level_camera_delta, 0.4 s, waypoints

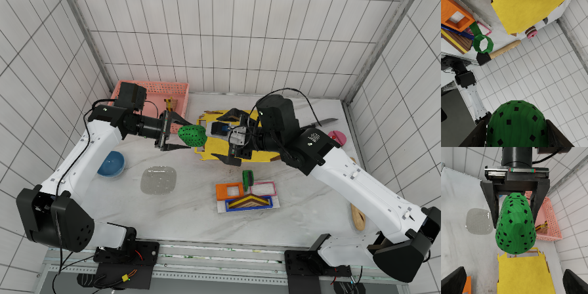R -1 518 386, -80 46 39, 14 -49 86, 91. L -87 567 425, 90 42 8, 14 -46 88, 63. Camera 856, 1 83 56, 100 -1 0

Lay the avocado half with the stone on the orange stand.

R476517515499500499501 L501495500503501499459
